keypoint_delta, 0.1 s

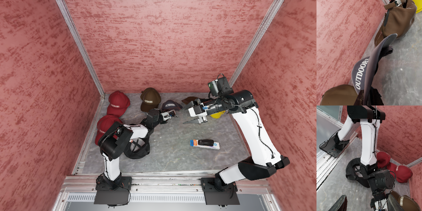R 118 464 319, -89 45 -7, -29 -45 84, 48. L 76 727 542, 61 25 75, 45 67 -59, 8. Camera 890, 1 77 63, 100 -1 0

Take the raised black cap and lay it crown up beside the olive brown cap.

R500499498502501498499496505 L523503511474495522487500507
